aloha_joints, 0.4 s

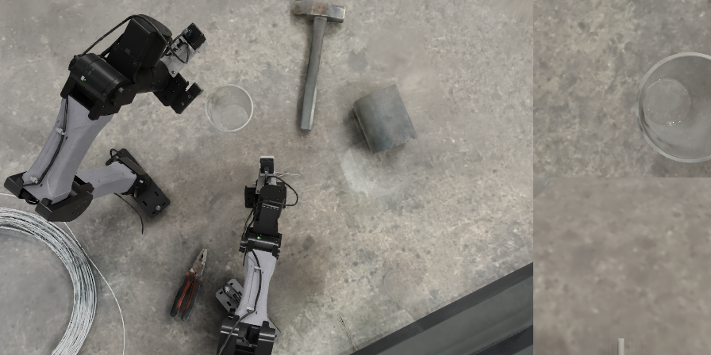R joints 38 87 35 6 -7 -8, 275 18 57, 45 53 -72, 75 -66 -1, 2. L joints 11 77 98 -84 5 10, 274 273 313, 45 1 -89, 0 -100 0, 92. Camera 241 -27 1134, 3 4 -100, 76 -65 0
[0.198, 1.340, 1.719, -1.474, 0.095, 0.176, 1.00, 0.663, 1.516, 0.610, 0.103, -0.125, -0.136, 0.02]

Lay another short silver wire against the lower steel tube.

[0.198, 1.340, 1.719, -1.474, 0.095, 0.176, 1.00, 0.651, 1.430, 0.573, 0.047, -0.076, -0.085, 0.00]
